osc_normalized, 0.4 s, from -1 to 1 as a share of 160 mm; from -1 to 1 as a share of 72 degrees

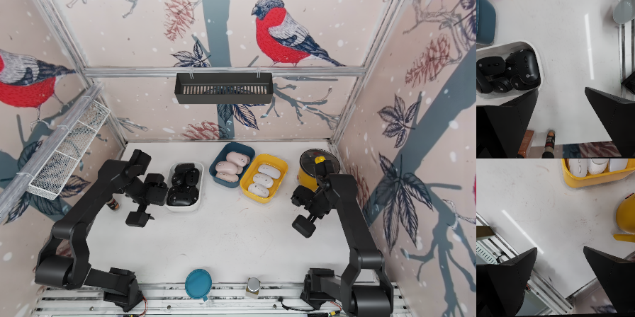R 206 -292 168, 11 13 -98, 76 -65 0, 76. L 252 239 164, 6 -17 -98, -98 16 -8, 75. Camera -135 -55 878, 65 0 -76, -1 -100 0

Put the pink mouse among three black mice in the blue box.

[0.000, 0.000, 0.000, 0.000, 0.000, 0.000, -0.77, -0.249, 0.227, 0.029, 0.000, 0.056, 0.034, -0.76]
